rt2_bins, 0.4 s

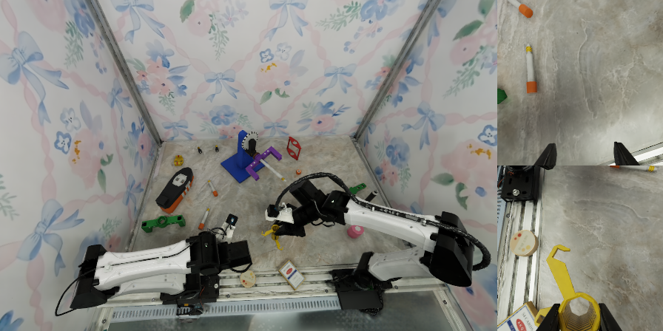R 150 -7 147, -6 65 -76, 99 -2 -10, 29. L 113 194 134, 55 0 -84, -38 -89 -24, 45. Camera -123 113 859, 62 -3 -78, -5 -100 1

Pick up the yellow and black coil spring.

0 128 127 129 129 127 127 255 120 113 135 106 91 106 129
